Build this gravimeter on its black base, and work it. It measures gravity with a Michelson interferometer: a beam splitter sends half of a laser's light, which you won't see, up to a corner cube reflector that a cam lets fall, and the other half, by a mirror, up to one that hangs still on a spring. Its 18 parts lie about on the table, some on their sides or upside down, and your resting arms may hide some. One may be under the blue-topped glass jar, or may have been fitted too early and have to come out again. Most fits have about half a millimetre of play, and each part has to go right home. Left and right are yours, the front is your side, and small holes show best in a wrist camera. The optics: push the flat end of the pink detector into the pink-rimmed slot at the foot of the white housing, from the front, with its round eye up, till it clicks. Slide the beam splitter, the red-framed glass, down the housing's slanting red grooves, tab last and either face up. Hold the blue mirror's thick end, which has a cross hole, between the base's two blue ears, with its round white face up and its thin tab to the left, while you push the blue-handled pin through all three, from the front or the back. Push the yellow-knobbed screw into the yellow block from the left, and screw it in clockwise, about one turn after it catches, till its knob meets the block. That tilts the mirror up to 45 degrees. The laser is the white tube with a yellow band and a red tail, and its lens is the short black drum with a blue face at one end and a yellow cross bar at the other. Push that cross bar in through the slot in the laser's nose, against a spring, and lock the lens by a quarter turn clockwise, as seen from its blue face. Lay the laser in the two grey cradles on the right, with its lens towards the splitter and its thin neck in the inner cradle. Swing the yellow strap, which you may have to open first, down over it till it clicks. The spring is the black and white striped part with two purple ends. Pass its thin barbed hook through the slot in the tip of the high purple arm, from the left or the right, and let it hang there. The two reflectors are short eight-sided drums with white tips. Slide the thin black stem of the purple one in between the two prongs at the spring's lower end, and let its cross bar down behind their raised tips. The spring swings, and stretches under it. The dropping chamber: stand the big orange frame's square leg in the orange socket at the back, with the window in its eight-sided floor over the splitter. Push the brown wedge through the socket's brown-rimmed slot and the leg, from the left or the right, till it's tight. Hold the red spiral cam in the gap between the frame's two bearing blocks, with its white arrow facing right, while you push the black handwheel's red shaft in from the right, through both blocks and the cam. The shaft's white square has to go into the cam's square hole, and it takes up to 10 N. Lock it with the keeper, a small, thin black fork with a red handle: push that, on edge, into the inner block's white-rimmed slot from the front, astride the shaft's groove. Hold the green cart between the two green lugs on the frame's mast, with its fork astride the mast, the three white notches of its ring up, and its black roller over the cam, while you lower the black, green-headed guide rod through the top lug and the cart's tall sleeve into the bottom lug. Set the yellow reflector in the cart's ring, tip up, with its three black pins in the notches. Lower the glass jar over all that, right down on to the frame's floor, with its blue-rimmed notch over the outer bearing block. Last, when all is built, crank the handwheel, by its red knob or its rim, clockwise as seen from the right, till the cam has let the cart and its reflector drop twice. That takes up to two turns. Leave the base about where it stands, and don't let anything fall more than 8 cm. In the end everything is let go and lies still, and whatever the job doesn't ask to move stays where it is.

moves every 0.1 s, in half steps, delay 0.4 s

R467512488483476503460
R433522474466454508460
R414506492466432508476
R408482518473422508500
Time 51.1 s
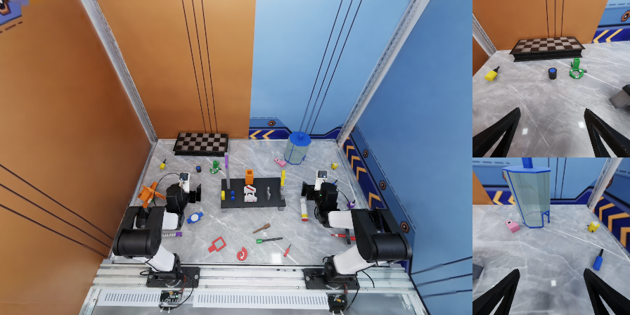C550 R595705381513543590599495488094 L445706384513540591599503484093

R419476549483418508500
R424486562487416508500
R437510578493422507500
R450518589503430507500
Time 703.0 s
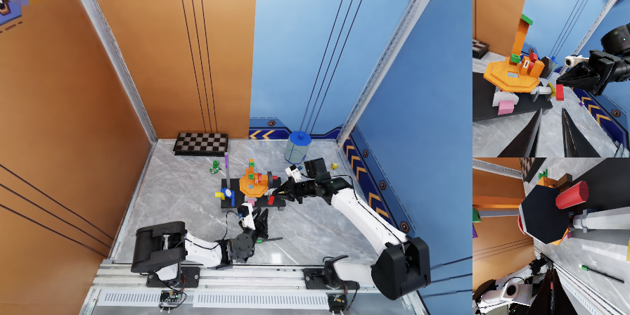C550 R537674351422559521558581490002 L527678336551503586575451456029

L504496491501506498500
L501498496
L497498498
L497500498
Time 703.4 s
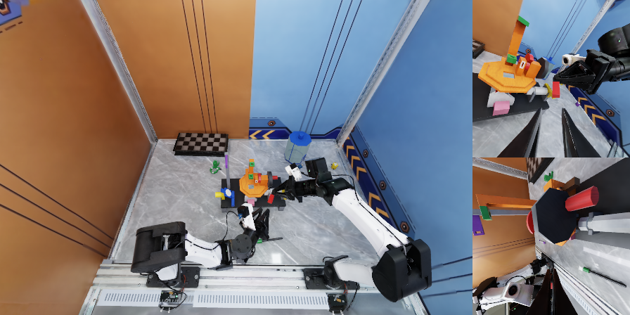C550 R536672351421557523557582493002 L528676334554501584573449454029

L496502499
L497502501
L497502501
hold
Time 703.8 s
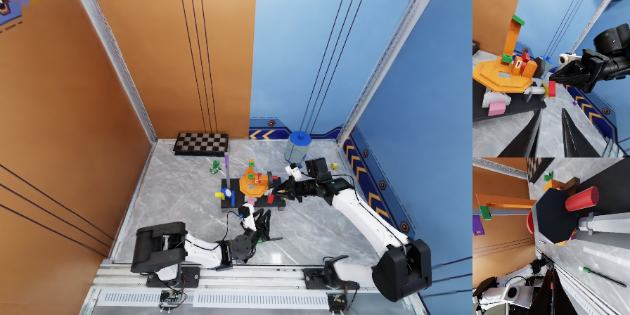C550 R536672351421557523557582493002 L529676334556500583571449452029

hold
L509502518499500502513
L519504532499500502513
L525504534499502502507
L529506539
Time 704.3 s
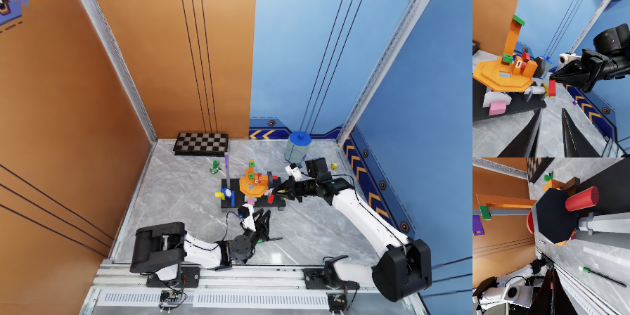C550 R536672351421557523557582493002 L529676333556500583571449452029

L528510533498500503500
L526512530
L522510525
L518512524
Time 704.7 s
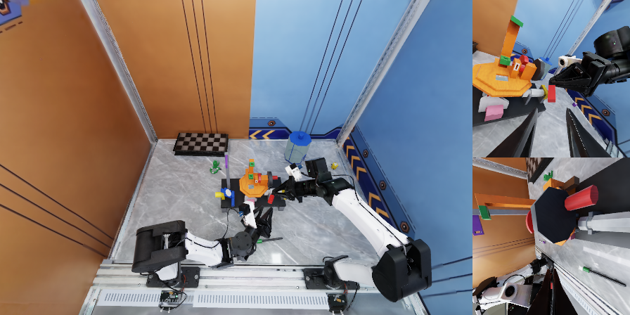C550 R536672351421557522557582493002 L530675336556499583571448452042

L517512526498498503500
L515512527
L517510528498496503500
L514510522
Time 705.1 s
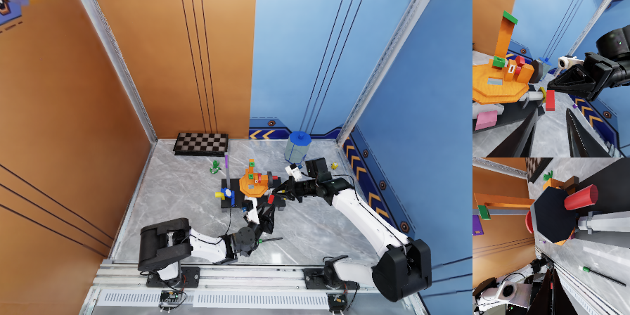C550 R536672351421557522557582493002 L533674339556499583571448452042

L512512518
L510514514
L508516513
L508514513
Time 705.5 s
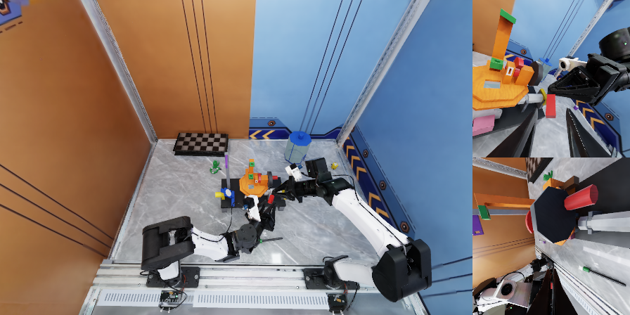C550 R536672351421557522557582493002 L534674342555499583571448452042

L508514513
L507512512
L503506507
L503502502
hold
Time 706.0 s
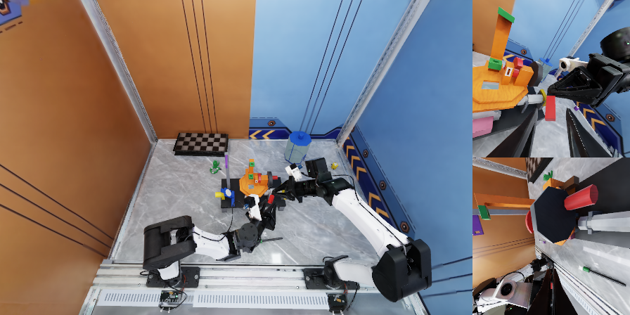C550 R536672351421557522557582493002 L535675342555500584572449453042

hold
hold
hold
L498500499500500500460
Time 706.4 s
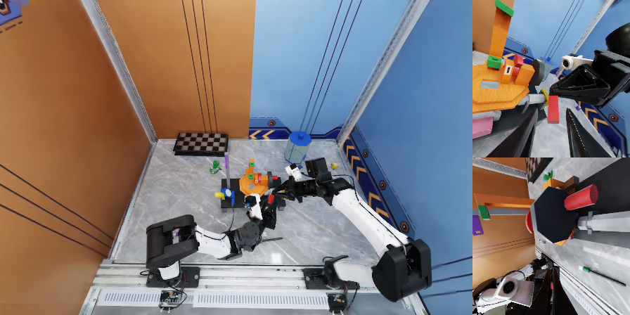C550 R536672351421557522557582493002 L535676344555501584572449453042

L498500499500500500460
L498500499500500500480
L497500501500498500488
L497500501500498500488
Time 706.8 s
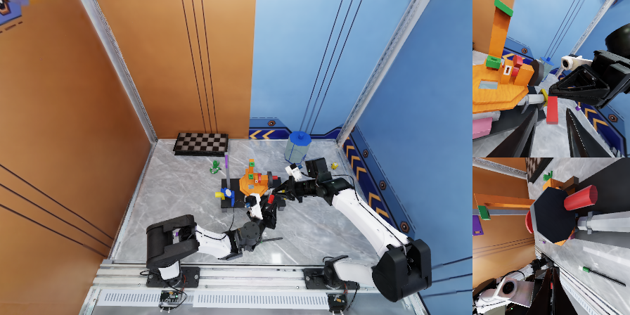C550 R536672351421557522557582493002 L535676344555501584572449454031

L497500501500498500488
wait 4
R500498500502500501514
R500498500502500501509
R500498500500500500506
hold
hold
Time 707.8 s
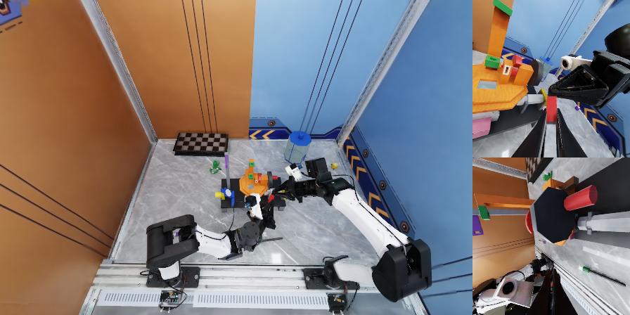C550 R536672351421557522557582493003 L535676343555501584572448453013

hold
hold
hold
hold
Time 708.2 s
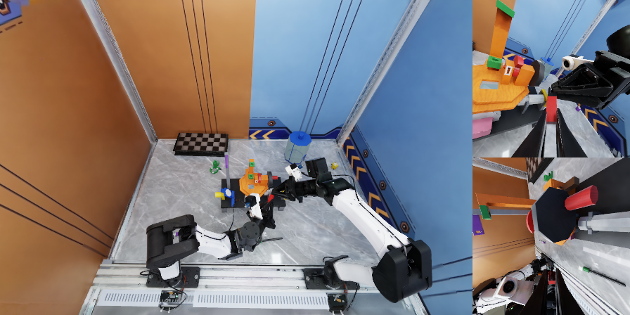C550 R536672351421557523557582493011 L535676344554501584572448454013

R517488497
R534478492
R551464486
R554456476
R532466474499494504500 L498498499495500489490
R511480473498492503500 L496496499490498479490
R497494479497492505500 L485496504478490454490
R496494485497494505500 L475494512468482433490
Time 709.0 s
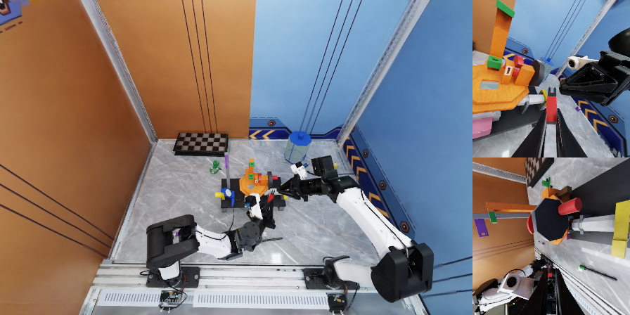C550 R542669352423558525558581492011 L535676344554501584572448454013

R495492489499496504500 L463500519461474415490
R494492491 L458506520458470409490
R497492493 L457508517460468405490
R498494496 L458508515460468405490
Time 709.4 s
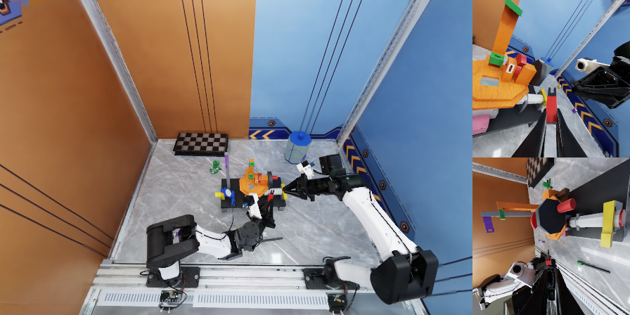C550 R546666350422558524558581492011 L534675344552500585567438459013

R499496497 L463506511467472413490
L468504512470474419490
L479500517480482443490
L487496523487488462490
